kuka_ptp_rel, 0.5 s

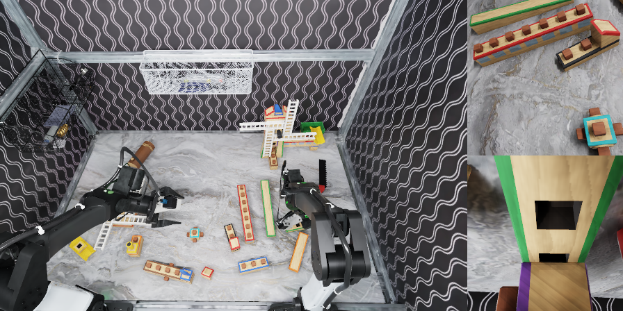R joints 4 96 55 -44 34 -99, 295 -383 52, 10 -55 -83, 98 18 -1, 45. L joints -12 85 52 -25 45 71, 282 83 137, 12 -79 -61, -96 6 -27, 77. Camera -101 -108 914, 62 1 -79, 1 -100 -1

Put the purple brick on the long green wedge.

R: PTP_REL {A1 1.42, A2 -1.49, A3 1.29, A4 -3.75, A5 0.15, A6 1.66}
R: GRIP(46.1)
